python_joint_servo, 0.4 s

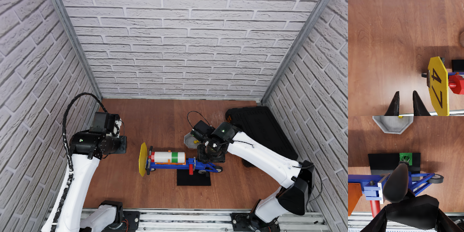R joints 49 91 87 -79 8 49, 218 -95 180, 16 -1 -99, -2 -100 1, 62. L joints -5 62 75 -74 0 -6, 238 284 252, 48 -4 -87, 0 -100 4, 17. Camera -115 66 891, 63 -1 -78, 1 -100 2
right.servo_j([0.847, 1.590, 1.518, -1.386, 0.134, 0.856])
right.gripper.move(0.062)
left.servo_j([-0.088, 1.074, 1.312, -1.298, -0.006, -0.102])
left.gripper.move(0.017)

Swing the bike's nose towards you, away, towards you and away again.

right.gripper.move(0.021)
left.servo_j([-0.091, 1.065, 1.326, -1.302, -0.002, -0.091])
left.gripper.move(0.018)
